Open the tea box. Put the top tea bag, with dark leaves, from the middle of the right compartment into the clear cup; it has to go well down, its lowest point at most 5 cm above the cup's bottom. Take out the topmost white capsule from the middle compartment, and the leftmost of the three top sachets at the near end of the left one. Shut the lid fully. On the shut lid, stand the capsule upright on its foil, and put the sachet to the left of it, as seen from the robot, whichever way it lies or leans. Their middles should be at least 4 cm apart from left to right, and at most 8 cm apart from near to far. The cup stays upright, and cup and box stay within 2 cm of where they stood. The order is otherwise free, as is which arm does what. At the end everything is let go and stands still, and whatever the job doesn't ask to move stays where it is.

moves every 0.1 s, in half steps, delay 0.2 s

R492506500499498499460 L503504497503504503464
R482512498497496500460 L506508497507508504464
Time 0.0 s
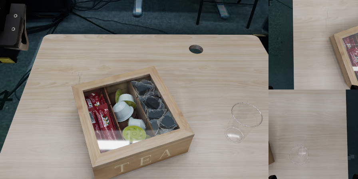C549 R578565334498587549600501503082 L441567331500590544600500500084

R455528496493492498473 L511516492515522513482
R435540496490490498493 L519512488527534519500
R407554493489486497500 L531512484543552528500
R394560491487488496500 L538514488555566534500
R381566489487488496500 L545520492562578538500
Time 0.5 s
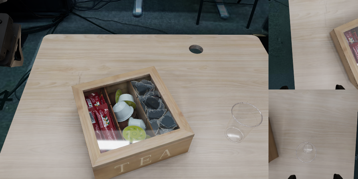C549 R567573334493591541599501514046 L443574327500589546599506489057

R380568494487490496500 L550516499566584542500
R380574499486490494500 L554514504570590544500
R378582503483492494500 L558512505571592545500
R388580505486492494500 L559510501571594545500
R400574502487494496500 L559508498573594547500
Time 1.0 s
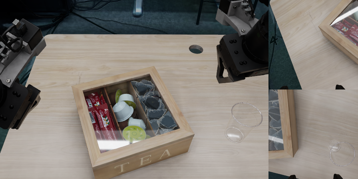C549 R540587330490596528595501532046 L451587320511572568580534451057

R435572504493500496500 L561508494573594547500
R460576505496504499500 L567510488574596548500
R487566504499506499500 L570512483573598547500
R496550507 L570512477573598547500
R494528508 L567508477569590542500
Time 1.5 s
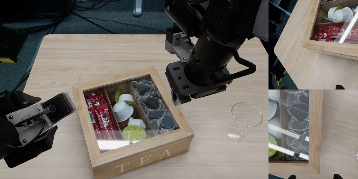C549 R526603329491598520593502536046 L460599316537551578534571438057

R496516507 L563506476564582538500
R499508504 L554514481553564526500
R500508500 L544526488541546519500
R503510497 L533528494528530509500
R503510497 L524518499523518506500
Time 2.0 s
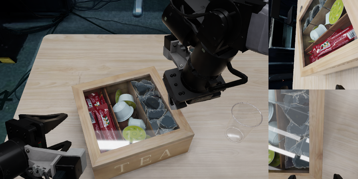C549 R525605331489597522593502536046 L467606313556541572500587451057

R503508497 L517496500520514503500
R501504499 L514488500516510502500
L510484499511508500500
L511486497510508499500
L511488497509508497500
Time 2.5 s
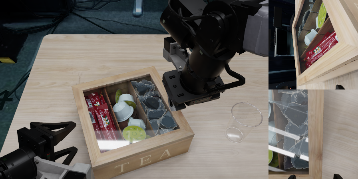C549 R526606331491597521594501535046 L469610313559538571494590457057

L511488497509508497500
L510492496506506497500
L507494496503506497500
L506498497
hold
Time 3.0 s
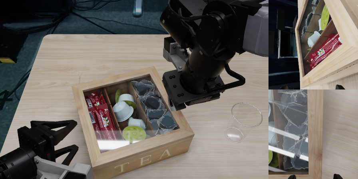C549 R526606331491597521594501535046 L470608313561535571494592460057

hold
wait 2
R501508499
R501516499
R501534499
R500544503
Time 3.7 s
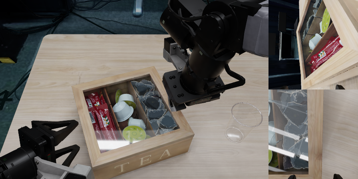C549 R526607330492598520594501535046 L470608313562535571494592460057

R497550506
R494548511506500503500
R493536515507500504500
R491526517508500506500
R491512517508500506500
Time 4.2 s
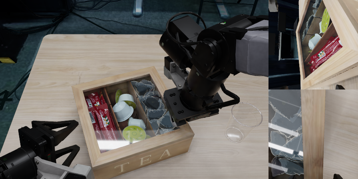C549 R528618328494598518594500535046 L470608313562535570494591460057

R493504515507500504500
R496504513506500503460
R496504510504500501460
R500504506503500500475
R498504507501500501477
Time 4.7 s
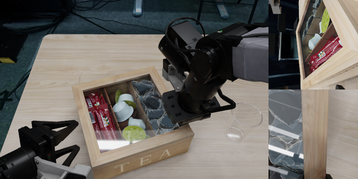C549 R527619329492598520594500535024 L470608313562535570494591460057

R498504507501500501477
R498504507503500500477
R501496504499500499490
R503486500493500498490
R504470499483500494490
R504452501475500491490
R503440503468498490490
R504438501463498488490
R506448500468498490490
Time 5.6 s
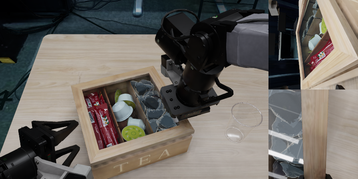C549 R526613330497600508594500535024 L470608313562535570494591460057

R506458497475498491490
R507472493485500495490
R507480493490500498490
R509486492493500498490
R509486492494500500490
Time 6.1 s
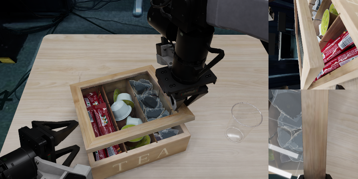C549 R525608331500600498594501535024 L470608313562535570494591460057

R509486492494500500490
R509486492494500500490
R509486492494500500490
R509488492
R507490493
R504494493
R501496496
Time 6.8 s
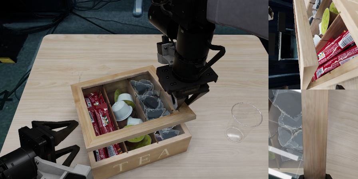C549 R526607331501600497594501535024 L470608313562535570494591460057

R501496496
R501496496
R501498496
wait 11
L506498494
L513496490
L530496496
L542500504496496496500
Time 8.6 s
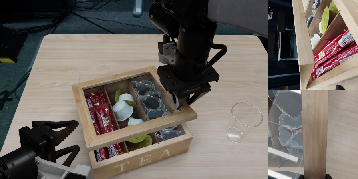C549 R526607331501600496594501535024 L471608312562535570492592461057

L537500512494492494500
L517494523497482494500
L494486528501478496500
L485482525504480496500
L486480520504484496500
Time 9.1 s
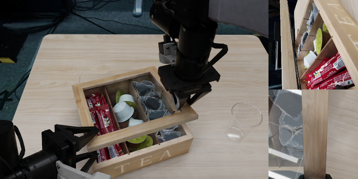C549 R526607330501600496594501535024 L480611311566538565490590458057

L490482515506488497500
L493482513506492497500
L496482510507494496500
L496482507506496497500
L497486506506496497500
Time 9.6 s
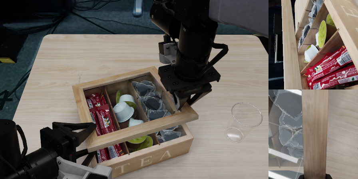C549 R526607330501600496594501535024 L479610313562537569493590458057

L497492503
L499494501
hold
hold
hold
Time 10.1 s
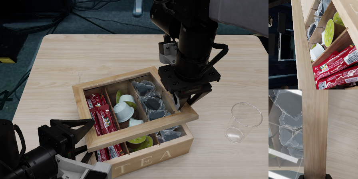C549 R526607330501600496594501535024 L479608313561535571495591460057

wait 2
R500500503500500500523 L499502499499502501477
R500500503500500500523 L497502497499502501477
R506496506500500500519 L497502497499502501488
R508492511
R524480522507504502500 L503500494
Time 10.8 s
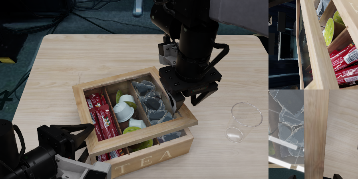C549 R527606329502600494593501538046 L478608314560535572495591459035

R536470529511502503500 L504500496
R549466533525490509500 L504500496
R553468538537478515500 L504500496
R560474542549466516500 L504500496
R558476555558458519500 L504498496
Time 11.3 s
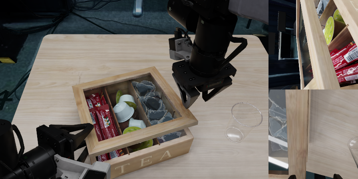C549 R536602329499600499591502542046 L478608314561535571494591460035

R546480564558458519500 L503492497497502497500
R533480571555460517500 L501486499496500493500
R510482571546468516500 L499468504493498487500
R499486565538476513500 L497450511490496481500
R489488558528486512500 L493430521486494471494
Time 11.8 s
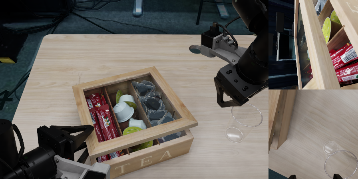C549 R550599331489597521579496561046 L478609313561536570495590457035

R485488551522494509500 L490418530482492464494
R485488548518498510500 L485408542478490457500
R486490544517502509500 L486398552477490453500
R481492544514500509500 L482394568473490446500
R475492543513496507500 L482390579471488441500
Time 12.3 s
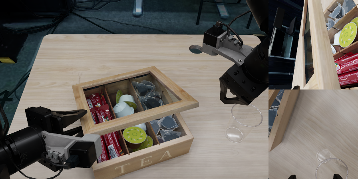C549 R550599333485596525574494567046 L475597319565535568515581443030

R457496544508482503500 L477396594466488436500
R440500547504472499500 L476402601463488433500
R410502554500454494500 L470414610457488430505
R393500556497442491500 L465424614455488430505
R386504552492432489500 L464438613452488430500
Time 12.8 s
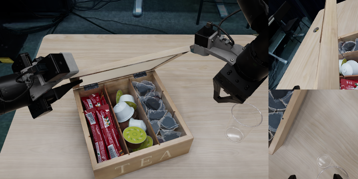C549 R544600336483596522564494576046 L470583338572527564546549426031

R373518536486420483500 L465446614450488431500
R375526523482418481500 L467460607452492433500
R389520526483426483500 L467472601452492435500
R409516524486438486500 L469484589456494443500
R423518518486446486500 L472488580458496448500
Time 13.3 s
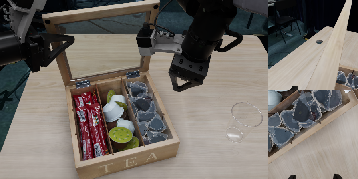C549 R518601346485599507517496598046 L462580362578517561562493422034

R449540508488462487500 L478492566465498458500
R469556505490474490500 L481494555471498464500
R484562501492488491500 L487494538478498474500
R491560506494496494500 L491492528485498481500
R490552510 L495490518492498489500
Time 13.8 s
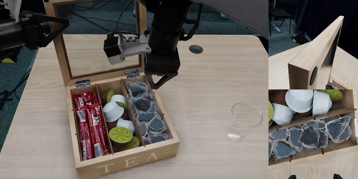C549 R511605346489599499494501600046 L457582373580512559558462428034

R486542517 L497490511499500493500
R483532519 L498488510
R483530519 L498490507
R484530518 L498492507
R484530518 L498492507
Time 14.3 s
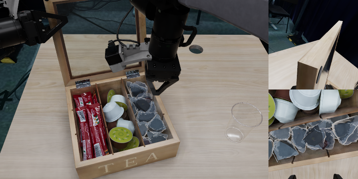C549 R511607345490599497494502600046 L457581374580510559557457430034

R487528515 L498492507
R491518511 L500494506
R496504507 L500496503
hold
hold
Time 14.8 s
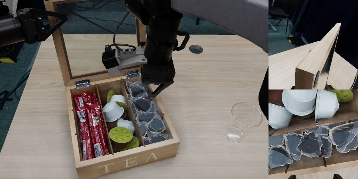C549 R509611348490600498493502600046 L457580374581509559556458429034

hold
hold
R493502496 L494502508497502500500
R486506494500504500500 L488502514497508500500
R471516487500510500500 L473504515496512499508
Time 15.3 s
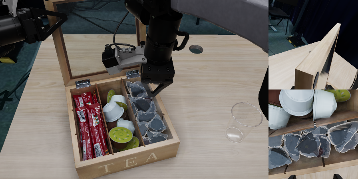C549 R509611348491600498495502600046 L457580375581509559556458429034

R459528484500514500500 L460512508493514498508
R468546487499514499500 L442520489492512497500
R480560494497512500500 L431522475490508496500
R496568501500510500500 L443526466489506494500
R498568507501506501500 L458526468489506494500
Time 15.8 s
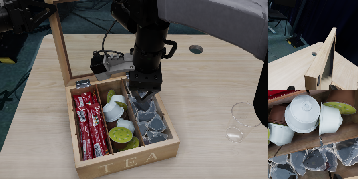C549 R503616344491600498499502600046 L447577379583509555554462425041

R498554510 L486528471487508493500
R496540513 L502526476487508493500
R498530510 L509524478486506491500
R499522504 L509520480489504491500
R500518500 L507516482489504491500
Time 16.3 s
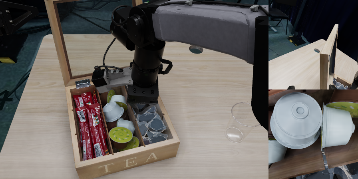C549 R503624345491600500501500600046 L441578377583510554554462425041

R501516499 L507514485492504491500
R503516497494500500495 L506514486490502493500
R503516497494500500495 L502512490492502494500
R501516496494500500495 L502512493492500494500
R503514492494500500495 L501508496493500496500
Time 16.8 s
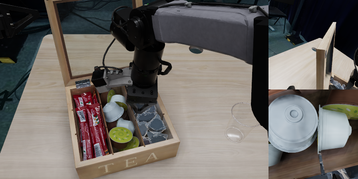C549 R503625346490600501502499600042 L441579375584510553552460424041

R503512492494500500495
R503504489494500500495
R503502489494500500495
R503502489494500500495
R503502489494500500495
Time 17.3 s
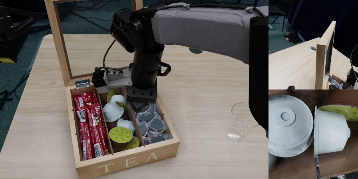C549 R503626346490600501502499600036 L441580375585510552551457425041

R503502489494500500508
R503502489
R504502490
R504502490
R504502490
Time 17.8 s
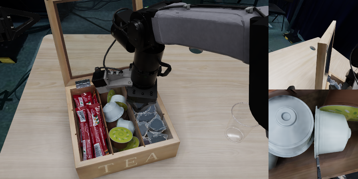C549 R502626346489599501502499600035 L442581375585510552551455426041

R504502490
R506502492
R506502492
R506502492
R506502492
R506500492
R506490492 L499500493499498504495
R504480490 L499502487494496506495
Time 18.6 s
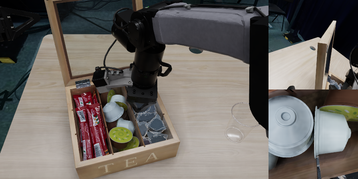C549 R502626346489599500502500600035 L442581375585510552551456426041

R506450492 L498508466480488511495
R506420492 L497512450469480516495
R507388493 L497516422454472527495
R508368500 L500520400441466534495
R530382502508502506500 L499532384431462538495
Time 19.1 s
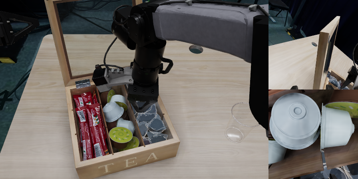C549 R503621344490599496502505600035 L441583370580519556558451435032

R555404497510506510500 L497548378421460540500
R595424486511508520500 L499566376414458538500
R622420488519512529500 L501580374410454537500
R633416491529512539500 L516600379410454534500
R624418505537510545500 L530610385414456535500
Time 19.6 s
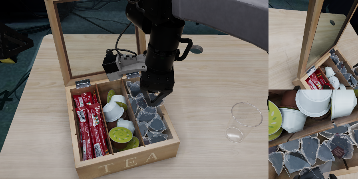C549 R520610337485598488511514598035 L442589348555562557583449475028

R619428508537508545500 L536614393419458534500
R619436511539506543500 L530612399424456537500
R616442508537502539500 L516610415436458534500
R615444503538500536500 L507610429448462533500
R593446499535496530500 L491606456467470526500
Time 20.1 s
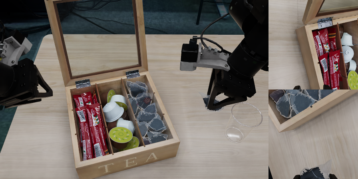C549 R550604333460591500526512596035 L453611329535589529591461512028

R575454489531492523500 L482596484485480522500
R543476489527488513500 L477568505500486517500
R521498490524486508500 L480548517503492514500
R507508496520488500500 L484526518504496513500
R507506507521490496500 L487514515503498511500
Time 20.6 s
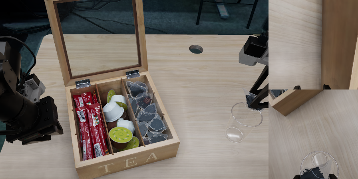C549 R562605330446584505527511596035 L453626324527594521591468525028

R511492520524494493500 L489508508501498510500
R514484526526496492500 L489508503498500510500
R514478526526498492500 L490510498496500510500
R512478524523498492500 L492510497496500510500
R511478523523498492500 L492508497497500508500
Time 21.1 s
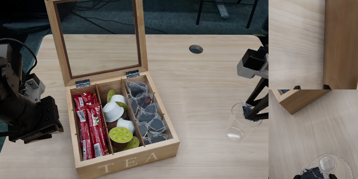C549 R562607328444583504524512596035 L453627325525594524592469525028

R511478523523498492500 L494504497497500506500
R511478520520498492500 L496502499
R508480514516498493500
R507486510510498496500
R506492509506500497500
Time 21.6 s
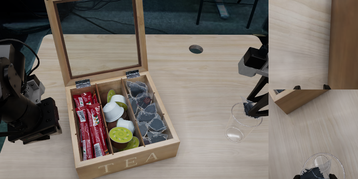C549 R563606330446584510524504597035 L452628325522595522593473525028

R506494509
R504494507
R501496504
hold
hold
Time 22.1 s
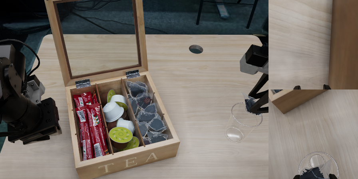C549 R563605332447584512524501597035 L452628325522595522593473525028

hold
R501508501 L513500499
R503516503 L523504498
R503534506 L534504495
R503552506 L535506494
R499568501 L536506491
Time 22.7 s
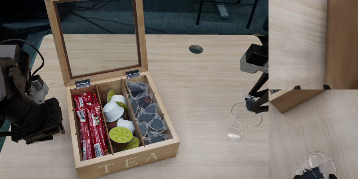C549 R564605333447584514524499597035 L455628325523595521593472524028

R494576497491500503500 L531502492504494501500
R494568497491500503500 L531496495508494500500
R494560497493500501500 L538494496509496497500
R494544497493500501500 L540494498509498494500
R494536494491500503500 L538494499509498494500
